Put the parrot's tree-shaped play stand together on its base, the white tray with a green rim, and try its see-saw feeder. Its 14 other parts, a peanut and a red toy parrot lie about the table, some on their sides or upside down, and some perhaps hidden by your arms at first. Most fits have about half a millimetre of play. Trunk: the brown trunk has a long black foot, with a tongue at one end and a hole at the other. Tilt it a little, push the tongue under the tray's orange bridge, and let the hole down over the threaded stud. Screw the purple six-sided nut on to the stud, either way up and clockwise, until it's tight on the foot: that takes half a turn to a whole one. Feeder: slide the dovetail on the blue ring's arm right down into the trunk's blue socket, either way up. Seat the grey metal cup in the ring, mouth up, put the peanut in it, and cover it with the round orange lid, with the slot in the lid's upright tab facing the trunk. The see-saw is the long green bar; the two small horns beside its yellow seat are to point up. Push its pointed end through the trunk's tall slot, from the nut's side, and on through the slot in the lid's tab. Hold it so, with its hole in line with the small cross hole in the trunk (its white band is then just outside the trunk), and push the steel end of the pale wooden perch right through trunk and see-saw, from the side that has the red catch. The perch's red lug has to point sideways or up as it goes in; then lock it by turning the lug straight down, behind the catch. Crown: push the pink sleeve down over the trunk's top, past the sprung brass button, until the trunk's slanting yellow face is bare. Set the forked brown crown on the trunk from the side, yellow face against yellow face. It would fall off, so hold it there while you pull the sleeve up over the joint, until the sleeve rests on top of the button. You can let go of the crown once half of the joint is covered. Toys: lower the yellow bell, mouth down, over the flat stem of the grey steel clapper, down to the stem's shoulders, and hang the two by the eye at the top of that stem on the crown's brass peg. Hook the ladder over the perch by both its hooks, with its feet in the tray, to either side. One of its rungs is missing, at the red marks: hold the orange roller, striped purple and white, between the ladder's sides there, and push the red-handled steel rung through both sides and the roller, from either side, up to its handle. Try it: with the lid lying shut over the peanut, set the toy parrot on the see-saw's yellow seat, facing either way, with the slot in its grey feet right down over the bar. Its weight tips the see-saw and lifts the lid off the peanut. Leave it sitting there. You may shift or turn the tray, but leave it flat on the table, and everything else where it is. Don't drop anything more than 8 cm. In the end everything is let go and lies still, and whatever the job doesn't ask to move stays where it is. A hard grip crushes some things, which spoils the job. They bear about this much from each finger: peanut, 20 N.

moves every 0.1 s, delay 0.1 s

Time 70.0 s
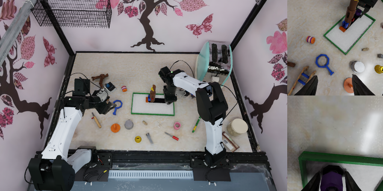C560 R537726371500600499509499400042 L459687350553575540564497423058

R501493499501480500500
R501493499501460500500
R501493500501443500500
R501493500501434500500
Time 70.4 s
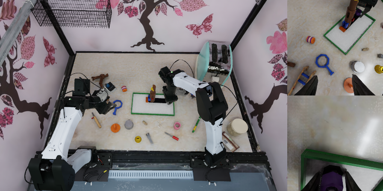C560 R537726371500600499527499404042 L459687350553575540564497423058

R501493500501429500500
R500493499501427500500
R499494497500425500500
R499494496499424500500
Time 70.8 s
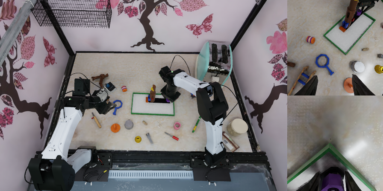C560 R538726372501600500579499438042 L459687350553575540564497423058

R498494498500424500500
R498494498500424500500
R497495499501424501500
R497495500501424501500
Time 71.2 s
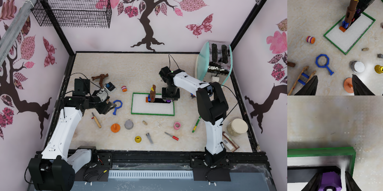C560 R538726371501600499600499503042 L459687350553575540564497423058

R497495501501444501500
R497495500501464501500
R497494501502480502500
R497494501502489502500
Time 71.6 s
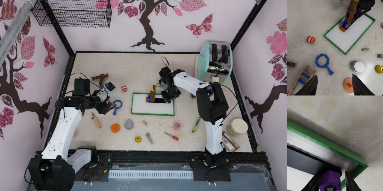C560 R538726372501600498587500550042 L459687350553575540564497423058

R497495501502493502500
R497494501502495501500
R497494502502497501500
R497495502
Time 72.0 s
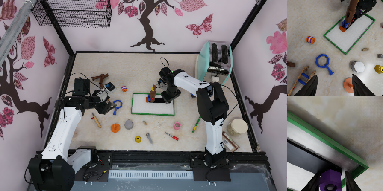C560 R538725371501600499583500556042 L459687350553575540564497423058

R497497502
R497498501
R498500501
R499500502
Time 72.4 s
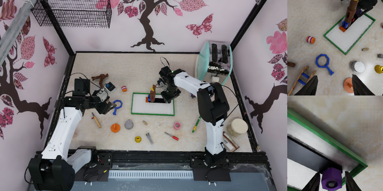C560 R538724371501600500582500557042 L459687350553575540564497423058

hold
hold
hold
R500500501500501500460
R500500501500500500460
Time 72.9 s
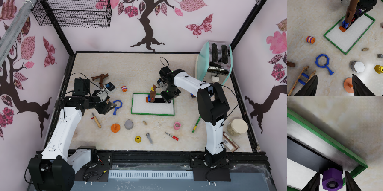C560 R538724372501600500582499557036 L459687350553575540564497423058

R500500501500500500471
R500500501500500500473
R500500501500500500473
R500500501500500500473
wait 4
R500501501500508500490
R500501501500516500490
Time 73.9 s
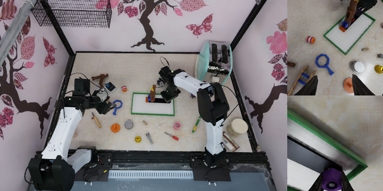C560 R538724372501600500582499557027 L459687350553575540564497423058

R500502500500538501490
R500502500500557501490
R500503500500571501490
R499503500500578501490
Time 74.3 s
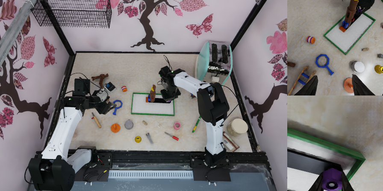C560 R538724371501600500596499526027 L459687350553575540564497423058

R499503501500583501490
R499503501500584501490
R500503501500585501490
R500503501500585500490
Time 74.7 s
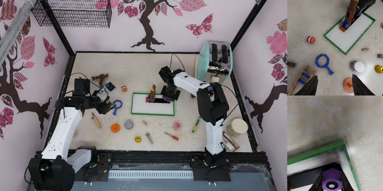C560 R537725371500600499588500453027 L459687350553575540564497423058

R500503501500583500490
R500503501500579500490
R501503501500557500490
R501502500500536500490
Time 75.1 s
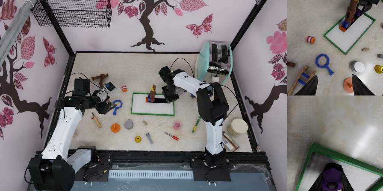C560 R537725371500600500532500405027 L459687350553575540564497423058

R501502500500519499490
R501502499500510499490
R502502499500506499490
R502502499500504499490
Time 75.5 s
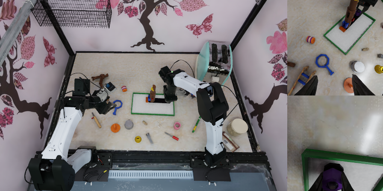C560 R536725371500600500511500401027 L459687350553575540564497423058

R502502499
R502502499
R502502499
R502502499
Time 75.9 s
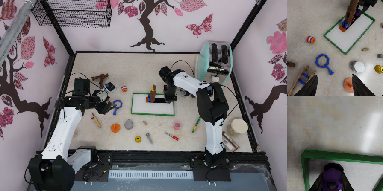C560 R536725372500600500508500400027 L459687350553575540564497423058

R502502499500499499516
R502502499500499499516
R502502499499499499515
R503501497
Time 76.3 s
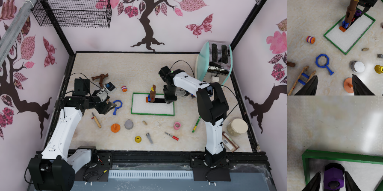C560 R536725372500600501508501400041 L459687350553575540564497423058

R502501497
R502501497
R502501497
R502498497499500500500
R501494498
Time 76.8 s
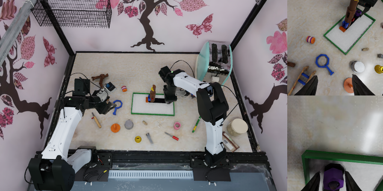C560 R537725372500600501508501400042 L459687350553575540564497423058

R500494499500476501500
R500494499500452500500
R499494500501433501500
R498494501501423501500
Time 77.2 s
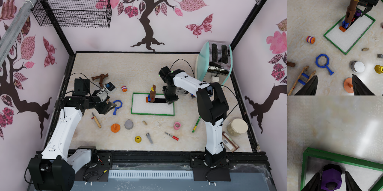C560 R537725371501600499532499405042 L459687350553575540564497423058

R498494502501418501500
R498494502501415501500
R497494502501413501500
R497494503502413502500
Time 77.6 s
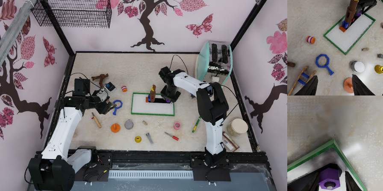C560 R538725371501600499589498454042 L459687350553575540564497423058

R496494503502413502500
R497494504502413502500
R496494503502436502500
R496494503502460502500
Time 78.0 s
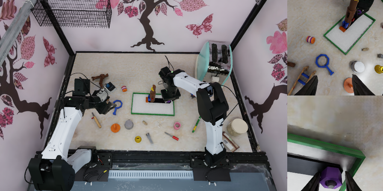C560 R538725371501600498595499532042 L459687350553575540564497423058

R496494503502479503500
R496494503502489503500
R496494503502494503500
R496494503502497503500
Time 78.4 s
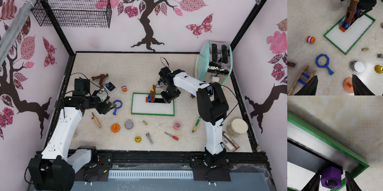C560 R538725371502600499584499555042 L459687350553575540564497423058

R496494503502499503500
R496495503502500503500
R497496502
R497499501
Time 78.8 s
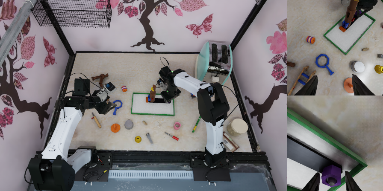C560 R538724372501600500582499557042 L459687350553575540564497423058

R498501500
R499502500
hold
hold
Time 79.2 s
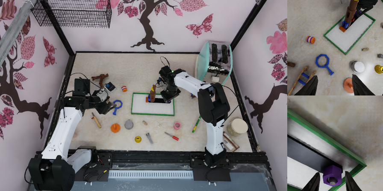C560 R537723372499600501582500557042 L459687350553575540564497423058

hold
hold
R501501500499501499460
R501501499499501499460
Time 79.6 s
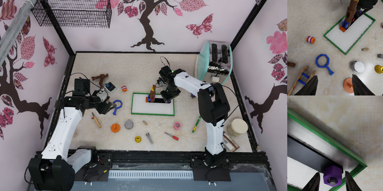C560 R537724372499600501582500557036 L459687350553575540564497423058

R501501500499501499470
R500501499499501500473
R500501499499500500473
R500501499499500500473
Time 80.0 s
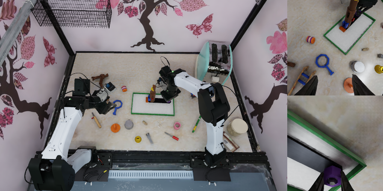C560 R537724372499600501583500556027 L459687350553575540564497423058

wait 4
R500501499499508499490
R500502499499516500490
R500502499499538500490
R500503499499556500490
R500504499498570500490
